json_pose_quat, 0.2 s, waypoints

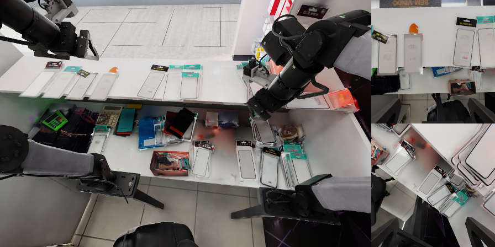R 235 -188 86, 20 4 -98, 65 -75 10, 90. L 274 349 222, 47 -1 -88, -2 -100 0, 89. Camera -83 -8 474, 52 11 -84, 12 -99 -6
{"right": {"position": [0.235, -0.188, 0.086], "rotation": [0.018, 0.930, 0.353, 0.101], "gripper": 0.090}, "left": {"position": [0.274, 0.349, 0.222], "rotation": [0.004, 0.971, -0.008, 0.240], "gripper": 0.089}}

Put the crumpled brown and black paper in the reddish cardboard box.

{"right": {"position": [0.246, -0.231, 0.136], "rotation": [0.008, 0.952, 0.260, 0.162]}, "left": {"gripper": 0.090}}
